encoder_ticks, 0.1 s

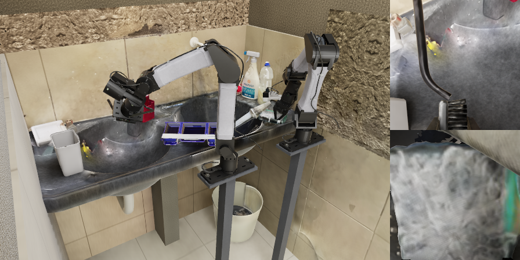R joints -31 80 36 -37 -11 -57, 214 -273 19, 22 10 -97, 45 -89 1, 68. L joints 58 90 66 -32 36 68, 287 463 167, 74 7 -67, -23 -91 -34, 22. Camera -682 735 663, 75 -45 -49, -51 -86 0
1693,2959,2459,1624,1923,1399,68,2704,3067,2800,1686,2462,2820,22

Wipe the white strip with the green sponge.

1688,2901,2437,1586,1920,1388,27,2704,3067,2800,1686,2462,2820,0
